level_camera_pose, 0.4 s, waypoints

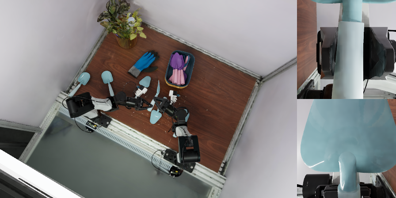R 44 1293 296, -81 2 59, 0 100 -3, 32. L 14 1299 256, 98 2 -20, 2 -100 1, 24. Camera 1482, 0 97 23, 100 0 0
R511823324419502559500600497032 L503825314598502480502400501024

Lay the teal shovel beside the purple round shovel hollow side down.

R511823325419502559501600498013 L503825314598502480502400501017
